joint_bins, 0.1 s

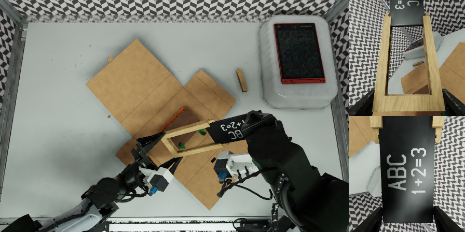R joints 41 72 92 -73 29 -89, 263 -180 321, 70 -2 -71, 61 52 59, 69. L joints -49 86 15 76 2 38, 241 12 175, 62 -78 5, -61 -52 -60, 84. Camera 155 7 851, 25 -1 -97, -1 -100 1

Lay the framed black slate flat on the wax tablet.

131 128 126 129 134 131 183 129 128 128 127 129 129 191
